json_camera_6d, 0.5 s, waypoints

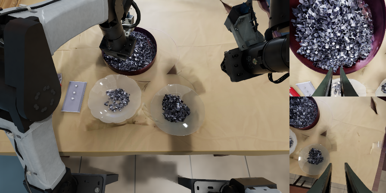R 216 -80 419, -4 -8 100, 96 -29 2, 32. L -78 -142 595, 6 27 96, 95 27 -14, 19. Camera 549, -2 -40 -92
{"right": {"position": [0.216, -0.080, 0.419], "rotation": [-0.291, -0.953, -0.085, 0.956, -0.294, 0.019], "gripper": 0.032}, "left": {"position": [-0.078, -0.142, 0.595], "rotation": [0.293, -0.925, 0.241, 0.954, 0.266, -0.138], "gripper": 0.019}}

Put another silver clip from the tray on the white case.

{"right": {"position": [0.216, -0.080, 0.419], "rotation": [-0.291, -0.953, -0.086, 0.956, -0.293, 0.019], "gripper": 0.032}, "left": {"position": [-0.058, -0.153, 0.601], "rotation": [0.360, -0.910, 0.206, 0.929, 0.330, -0.166], "gripper": 0.019}}
